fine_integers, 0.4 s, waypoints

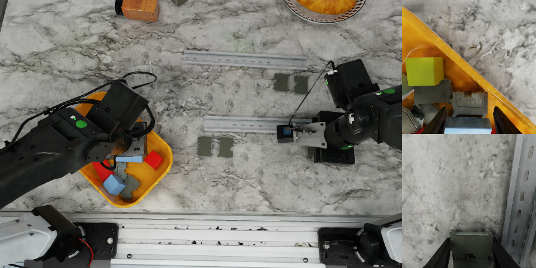R 198 -212 16, 1 18 -98, 100 -3 0, 46. L 211 188 37, 31 0 -95, 2 -100 1, 55. Camera 7 -6 712, 30 6 -95, 2 -100 -5
19757,-21183,1580,-21612,-20921,-2060,4640,21101,18822,3671,31002,261,4899,5541

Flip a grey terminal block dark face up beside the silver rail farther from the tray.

19732,-21222,1585,-21678,-20762,-2098,3690,21418,18879,2627,31007,264,4901,5630
